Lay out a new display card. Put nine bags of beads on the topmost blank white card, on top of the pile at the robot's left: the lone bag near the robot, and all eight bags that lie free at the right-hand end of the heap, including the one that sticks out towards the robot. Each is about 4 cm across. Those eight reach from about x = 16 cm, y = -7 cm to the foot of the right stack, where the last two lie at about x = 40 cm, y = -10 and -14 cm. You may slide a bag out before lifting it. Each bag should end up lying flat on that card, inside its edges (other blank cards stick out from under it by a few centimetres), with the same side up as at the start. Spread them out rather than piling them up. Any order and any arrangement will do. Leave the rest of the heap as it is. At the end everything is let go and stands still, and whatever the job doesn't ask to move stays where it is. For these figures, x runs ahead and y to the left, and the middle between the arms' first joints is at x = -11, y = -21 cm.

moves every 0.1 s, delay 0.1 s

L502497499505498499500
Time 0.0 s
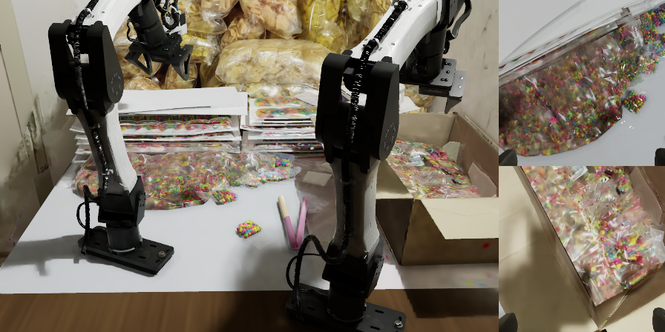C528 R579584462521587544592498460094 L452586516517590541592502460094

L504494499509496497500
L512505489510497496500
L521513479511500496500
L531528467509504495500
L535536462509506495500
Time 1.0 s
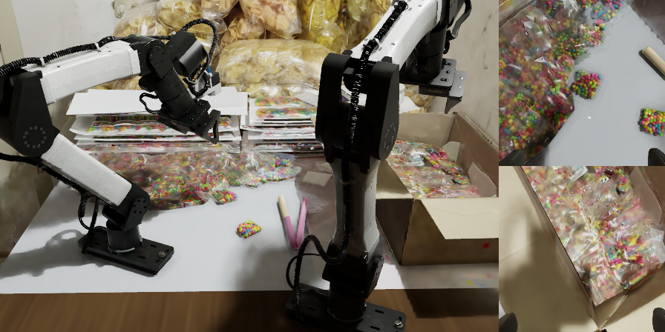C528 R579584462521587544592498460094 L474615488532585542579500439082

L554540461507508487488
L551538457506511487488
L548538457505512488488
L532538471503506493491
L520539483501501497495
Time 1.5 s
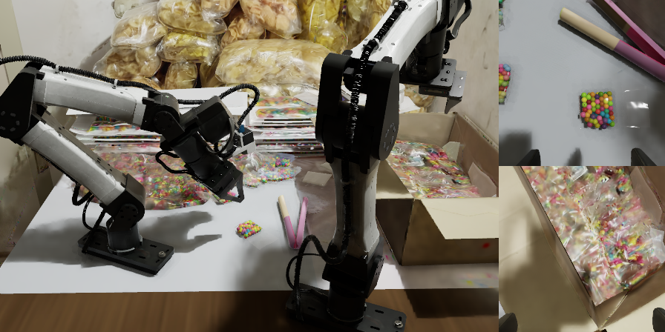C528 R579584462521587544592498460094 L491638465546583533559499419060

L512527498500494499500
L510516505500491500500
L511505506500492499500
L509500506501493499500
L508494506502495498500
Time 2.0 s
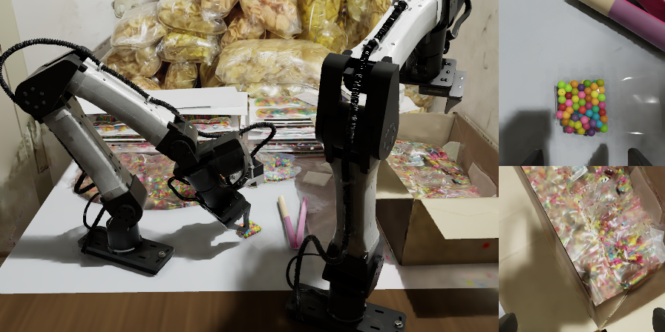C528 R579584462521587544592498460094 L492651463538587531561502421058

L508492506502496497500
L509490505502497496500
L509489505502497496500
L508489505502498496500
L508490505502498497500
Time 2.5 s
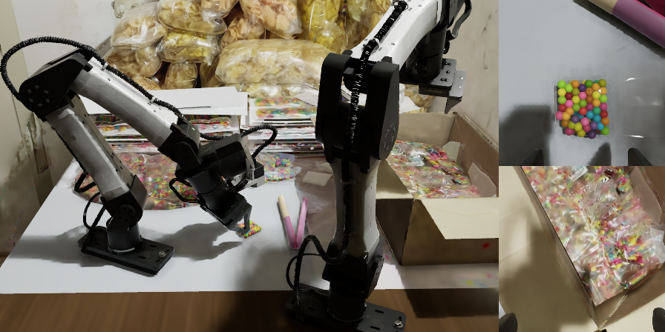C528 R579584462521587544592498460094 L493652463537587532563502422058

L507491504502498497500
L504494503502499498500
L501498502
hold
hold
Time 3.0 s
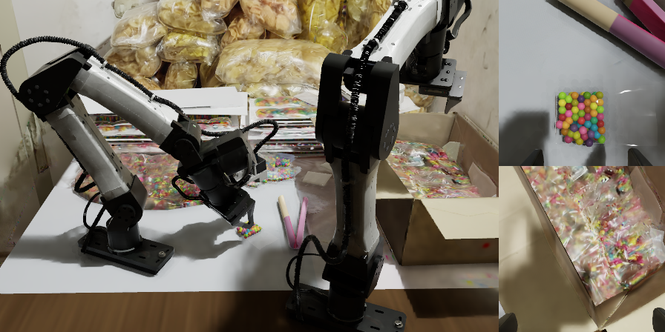C528 R579584462521587544592498460094 L495650464539586534564501423058

hold
hold
L510500501500501496500
L520501502500502492500
L517513505500502495500
L509526508500501500500
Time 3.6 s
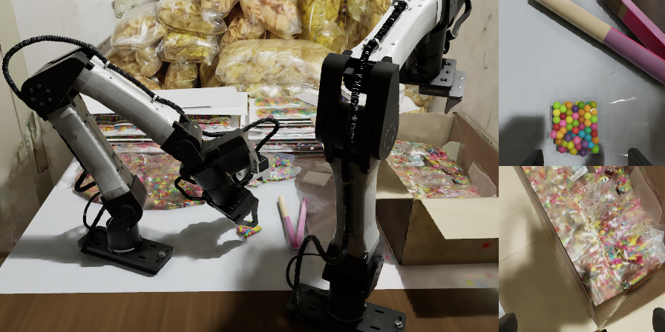C528 R579584462521587544592498460094 L498649464543584535564499423058

L500531507499501504500
L494530503499502505500
L494521499498503503500
L494516497498503503500
L493513496498503503500
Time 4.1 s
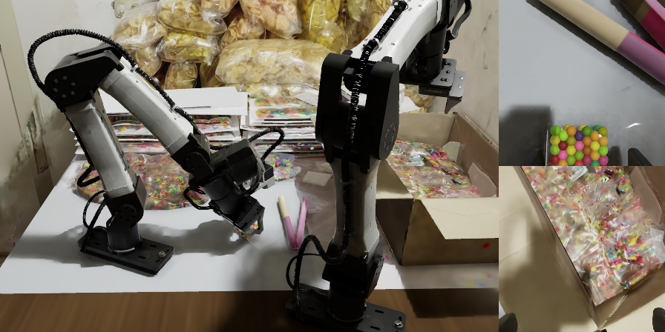C528 R579584462521587544592498460094 L500656468541584537566501425058

L492512496498503504500
L491511496498503504500
L490512496498503504500
L490512496498503504500
L492510495498503504500
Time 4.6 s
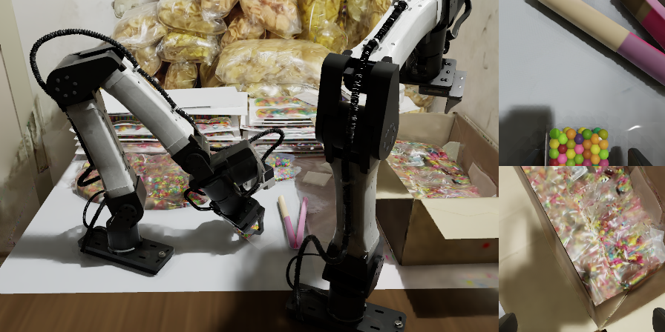C528 R579584462521587544592498460094 L500657468541584537566501425058

L495506496498502502500
L498503497
L499502498
hold
hold
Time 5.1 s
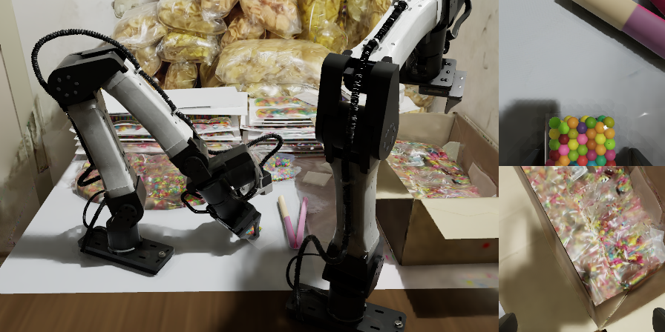C528 R579584462521587544592498460094 L498660467539586534564501423058

hold
L500499501500500500494
L500499501500500500494
L500500500500500500488
L501500500500500500488
L503490500503504497488
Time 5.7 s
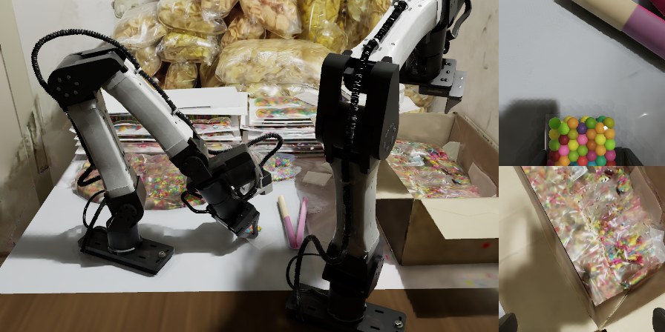C528 R579584462521587544592498460094 L498660467539586534564501423045

L505480500506509494488
L497476498506511494488
L488478496506512495488
L478482498503509501488
L471485501500508507488
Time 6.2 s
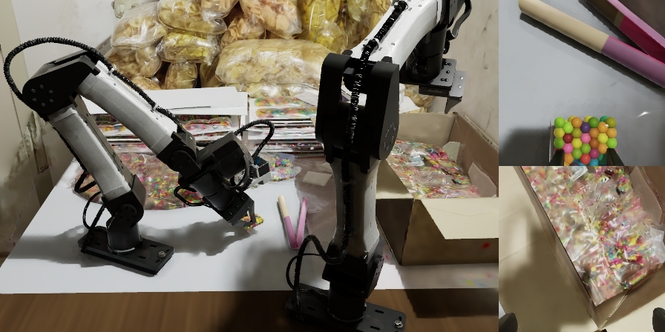C528 R579584462521587544592498460094 L498652467550579534557500418028

L463479515499503508494
L458471525498499505494
L455464537498495503494
L454463542497493502504
L449464545497491502500
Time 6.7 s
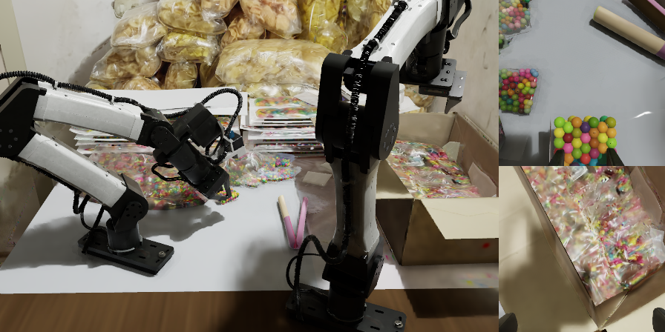C528 R579584462521587544592498460094 L483641480546579540565501424028

L448463546498490501500
L448461546499490500500
L450459547499490499500
L450461549498489499500
L450461550499489499500
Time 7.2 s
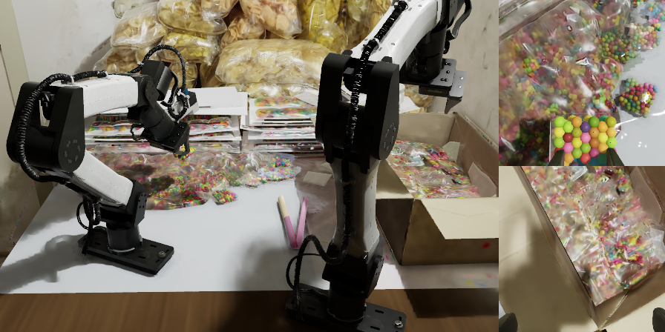C528 R579584462521587544592498460094 L456627505529580552586502449028

L448462551499487499500
L446464552499486499500
L445467553499485499500
L445471554498484498500
L445477555498484498500
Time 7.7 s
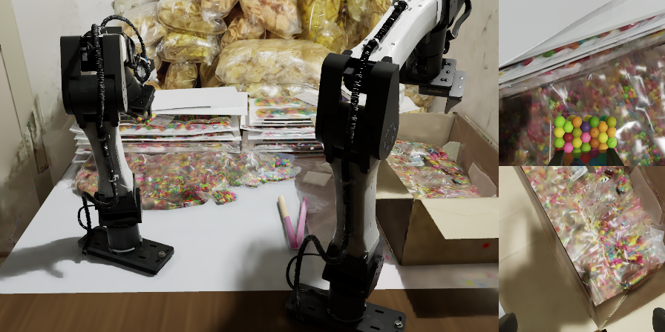C528 R579584462521587544592498460094 L430616529513583555596502474028

L444480557498483498500
L446485556500485499500
L449489555501485500500
L463499538499489500500
L475506526498493500500
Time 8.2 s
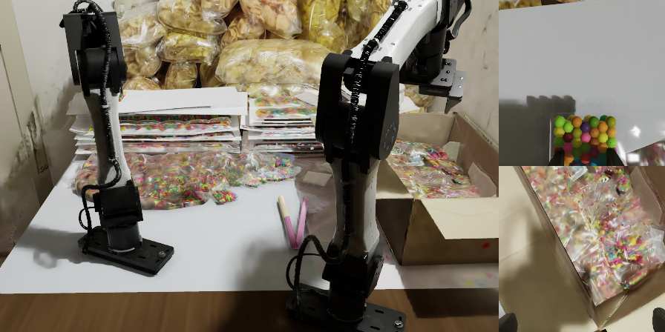C528 R579584462521587544592498460094 L408611554503583556600501492028

L488510512496497500500
L493510507496498500500
L496507504497499500500
L497505503
L497502502
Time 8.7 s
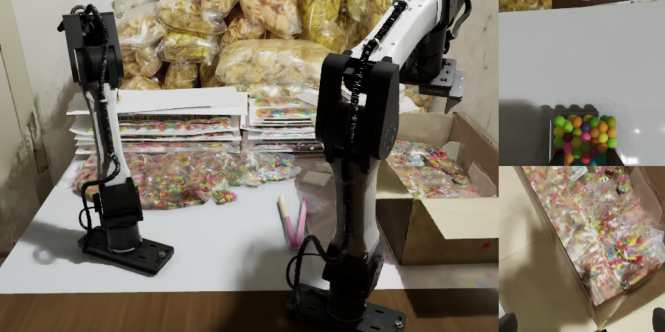C528 R579584462521587544592498460094 L404616558503585553600500494028

L497501502498499500500
L497501502
L497501502
L497499502
L497497501
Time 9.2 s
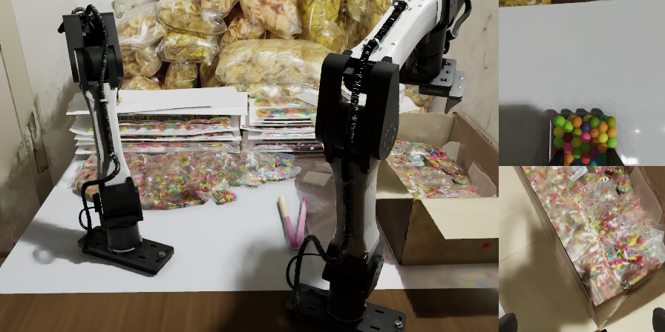C528 R579584462521587544592498460094 L404618558503585552600500494028

L498497501
hold
L499501499
L500502499
hold
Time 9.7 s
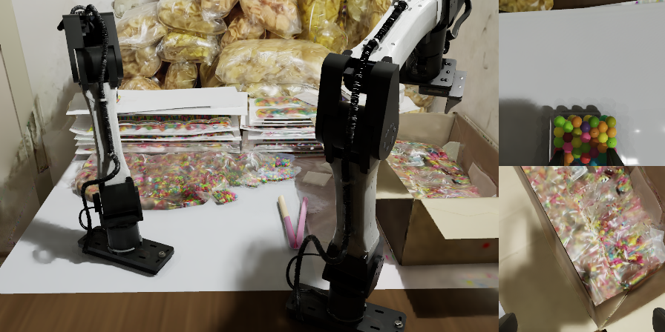C528 R579584462521587544592498460094 L403617559502586552600500495028

hold
hold
hold
L500501500501500500526
L500503500501500500526
L500503500501500500516
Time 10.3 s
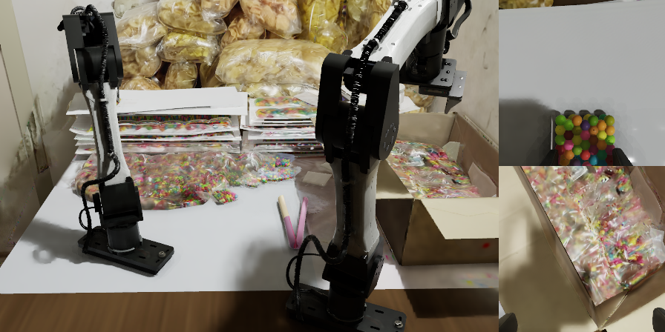C528 R579584462521587544592498460094 L403617559502586551600500495045

L500502500
L500489497503498500500
L501476495505496500500
L499465494508493501500
L497455494510491502500
L506455486510488502500
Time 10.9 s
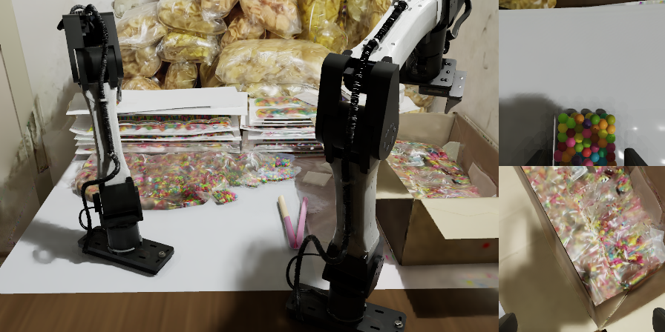C528 R579584462521587544592498460094 L403615558501585552600500498053

L515462479509486502500
L535479464506484501500
L551495454503483499500
L560507450503482498500
L558511450504479498500
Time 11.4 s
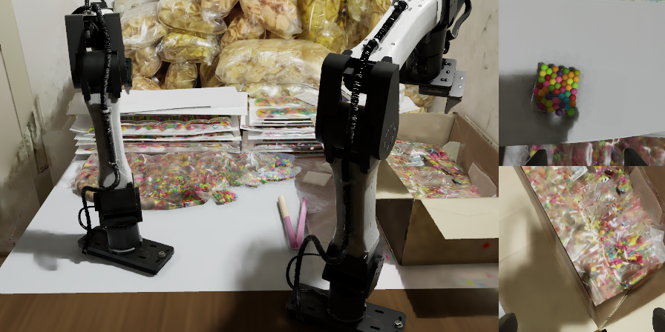C528 R579584462521587544592498460094 L415608546492583555599501513053

L555519451504477498500
L554524454503476498500
L553531457503476498500
L552535457503476498500
L552535455503476498500
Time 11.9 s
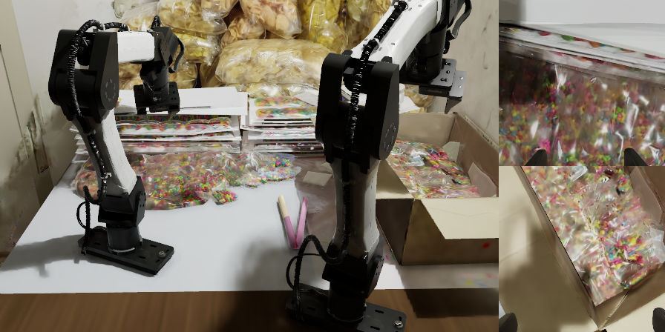C528 R579584462521587544592498460094 L444619526486585551596500528053

L552532454504476498500
L552533455503477499500
L550539454500479500500
L548541456500483501500
L548536459501486501500
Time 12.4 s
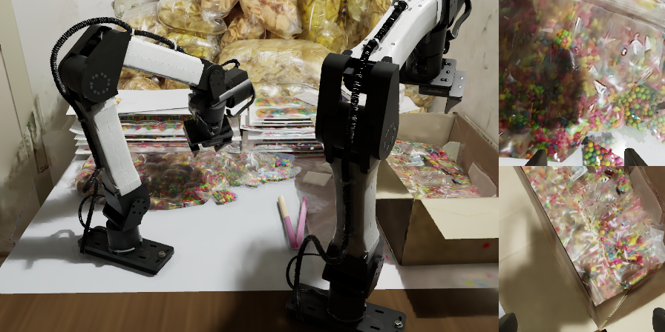C528 R579584462521587544592498460094 L474634508482587547591497541053

L537528471503488502500
L527522481504489502500
L506516492504488503500
L494513498503488504500
L490507502503491504500
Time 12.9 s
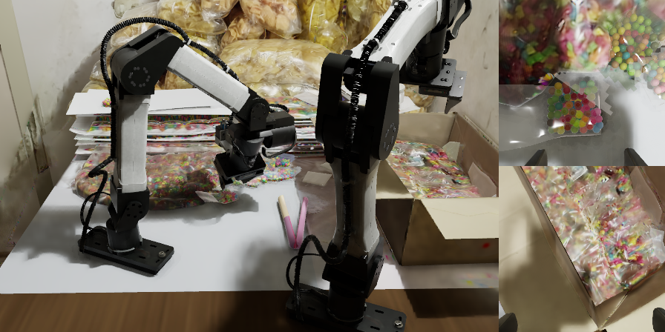C528 R579584462521587544592498460094 L488648497476587542586500550053

L491503503503494505500
L493499503503497504500
L494497502503499504500
L493496502503499504500
L493496502503499504500
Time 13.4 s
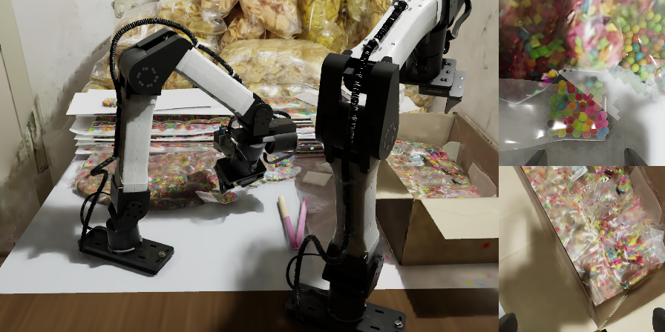C528 R579584462521587544592498460094 L488650497473587541583500555053

L493496502503500504500
L493497501502500504500
L494498500501500504500
L495498499500500503500
L496499498
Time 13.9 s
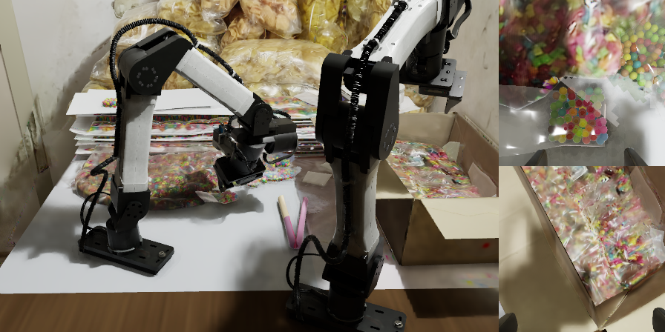C528 R579584462521587544592498460094 L487649498471586543583500556053

L497500498
L498500498
hold
hold
hold
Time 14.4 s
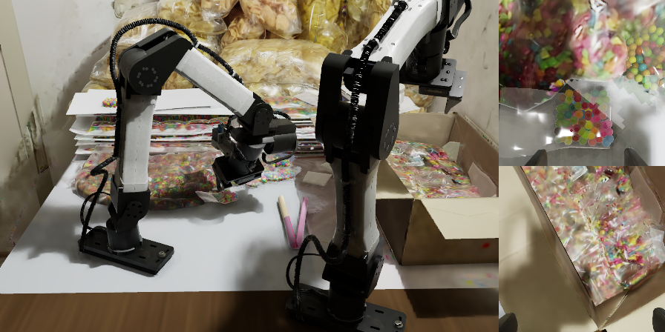C528 R579584462521587544592498460094 L486649498470585543583502556053

hold
L504506504501501498500
L509511508502502495500
L504520509501501497500
L497529509
L490530507499501501500
L490526506499501501500
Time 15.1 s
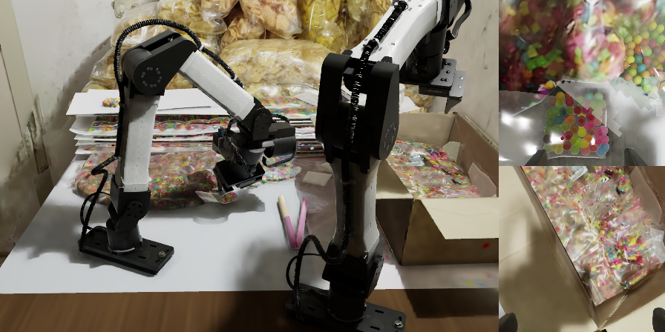C528 R579584462521587544592498460094 L486654499470585543583500556053

L497517505
L499512503500501500500
L499509502
L499508501
L500506502
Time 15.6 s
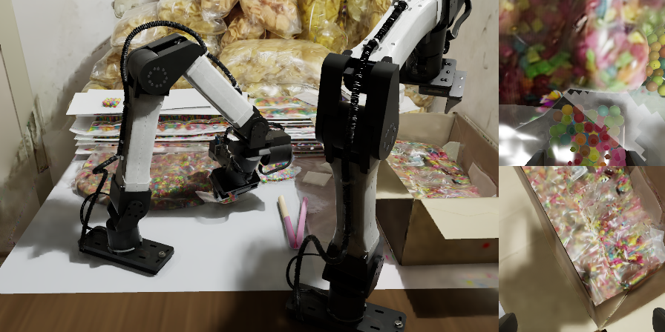C528 R579584462521587544592498460094 L484658500469585542582502557053

L500505502
L500505502
L500505502
L499505501
L498504500
L499502500
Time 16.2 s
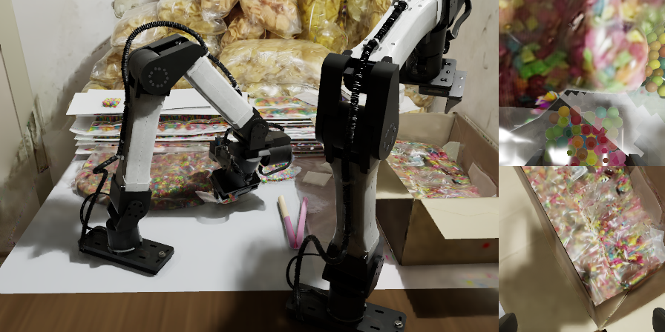C528 R579584462521587544592498460094 L484659501469585542582502557053

hold
hold
hold
hold
L499500500500500500494
L499500500500500500494
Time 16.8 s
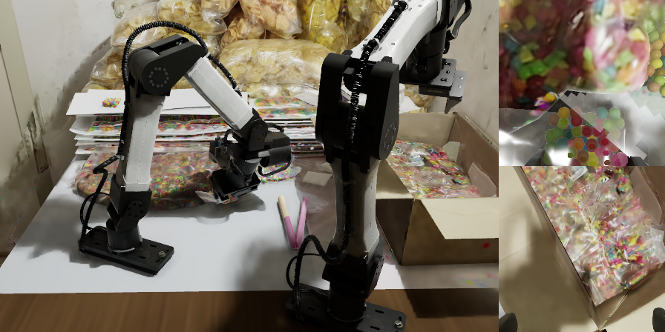C528 R579584462521587544592498460094 L484659501469585542583502556052

L499500500500500500488
L500500500500500500488
L503491500500507500488
L505481500500514500488
L503473496500518500488
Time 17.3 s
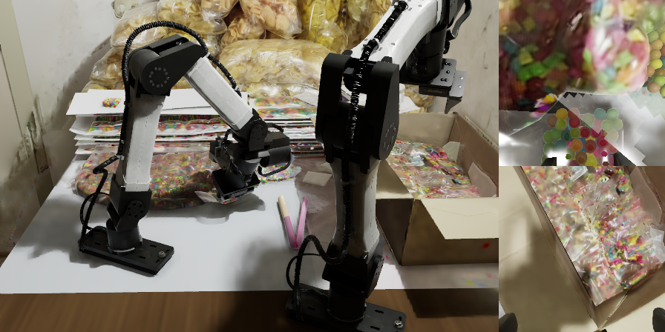C528 R579584462521587544592498460094 L484659501469585543584503554034

L503466494500519499488
L502463497499518500494
L501464499498518503494
L490458510497518504494
L484448522498517503504
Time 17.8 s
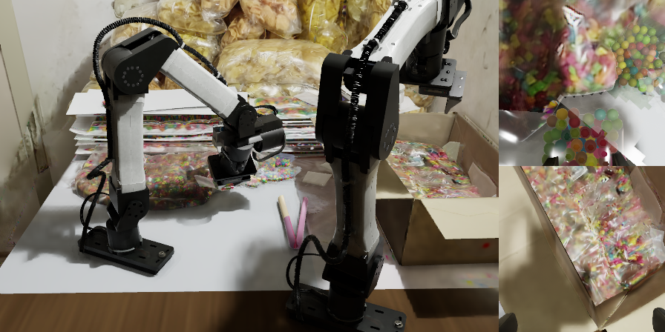C528 R579584462521587544592498460094 L483649501478585548593504536033

L476437537499516500500
L474432544499516498500
L474435548498517498500
L475439549497519498500
L476441555499520496500
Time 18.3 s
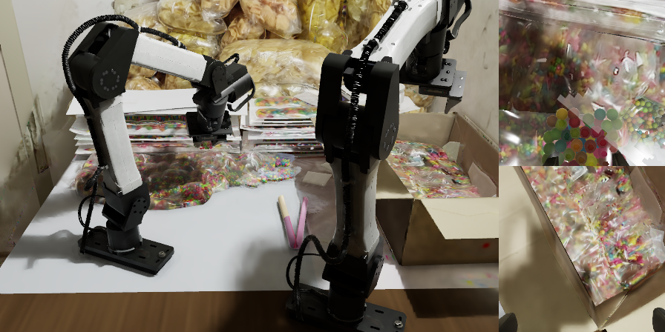C528 R579584462521587544592498460094 L469628519480584550596507526033

L477441560502520494500
L475450567503518494500
L474462573503516495500
L474478574503514495500
L475485573504512494500
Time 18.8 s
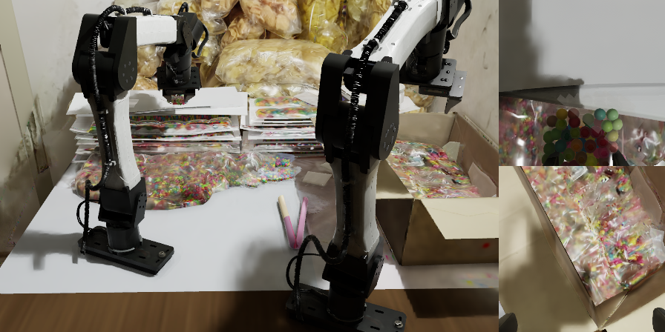C528 R579584462521587544592498460094 L449612546485584552598506519033

L485495557504509494500
L494499543504507493500
L506501527504506493500
L513498521505506493500
L516492519506505493500
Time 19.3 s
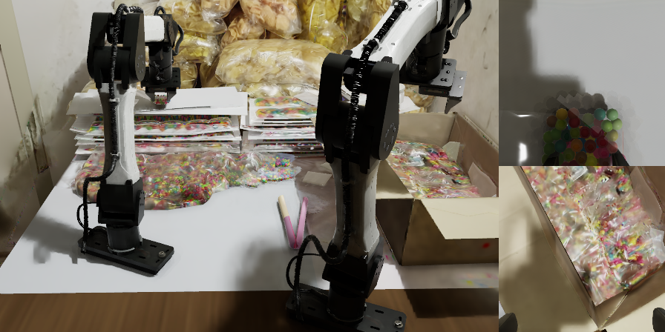C528 R579584462521587544592498460094 L437618560485587546598508517033

L517490519507505493500
L516491518507504493500
L516492517506504493500
L516492516506504493500
L516491515506504493500
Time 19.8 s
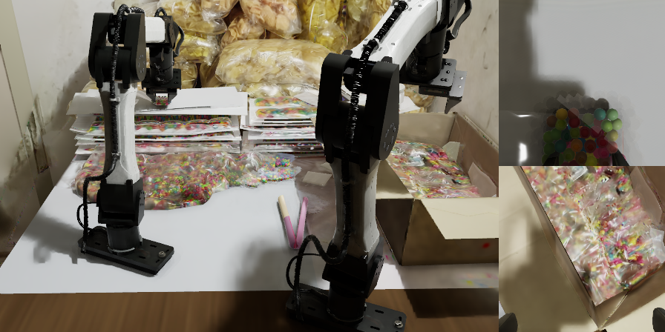C528 R579584462521587544592498460094 L438619561485587546598508516033

L516491515506504493500
L516491515506504493500
L516491515506504493500
L514492513505504494500
L510492509504503495500
L505492506504501497500
L502492503503500499500
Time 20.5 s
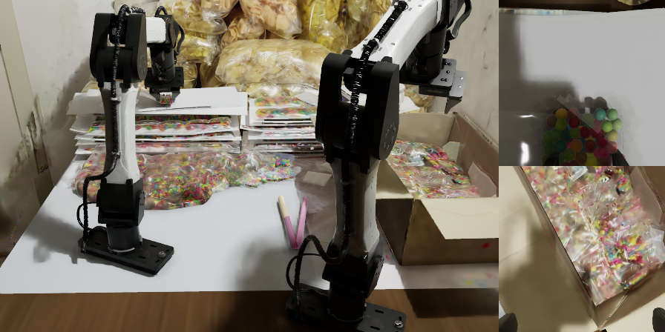C528 R579584462521587544592498460094 L441619564491587549599502514033

L500494501
L499495500
L499496500
L499496499
L499496499
L499496499
L499496499
L500497499
L500497499
L500497499
L500497499
L500497499
L500497499
L500497499
L500497500
hold
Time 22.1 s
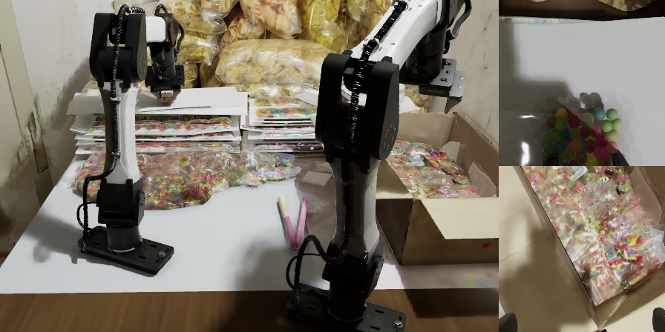C528 R579584462521587544592498460094 L441618565492586551599501513033

hold
hold
L500503500500500500521
L499505500500500500521
L499505500500500500513
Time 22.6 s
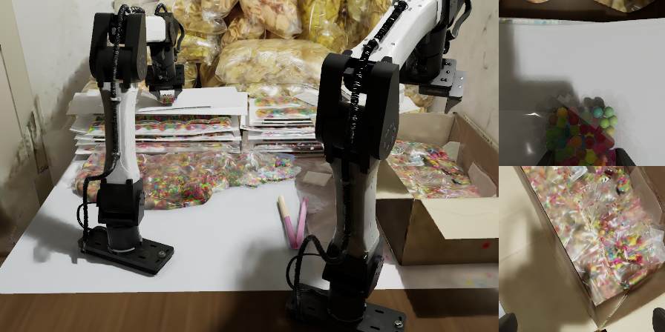C528 R579584462521587544592498460094 L441617565492586551599501513046

L499505499
L500492495501502501500
L500478491503503501500
L503469489505506501500
L507466489505509501500
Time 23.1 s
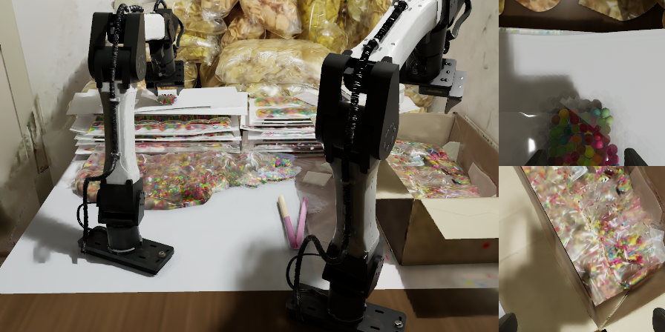C528 R579584462521587544592498460094 L441613565493583555599500513053

L520475483503516501500
L532487477500523501500
L549502463497531501500
L559515451495536502500
L566529446493540503500
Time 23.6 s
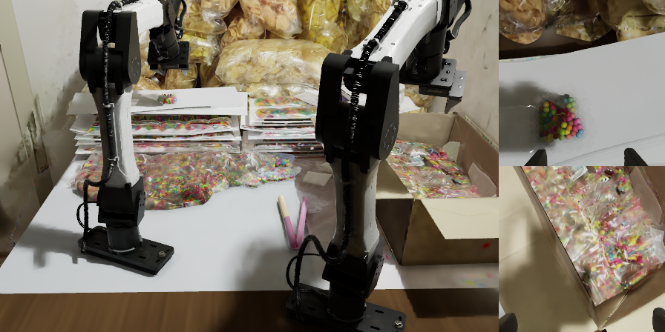C528 R579584462521587544592498460094 L451598558504577564600501493053

L569533449493541503500
L570539455494543503506
L571543459494545502506
L570545463496547502506
L570544466498549501500
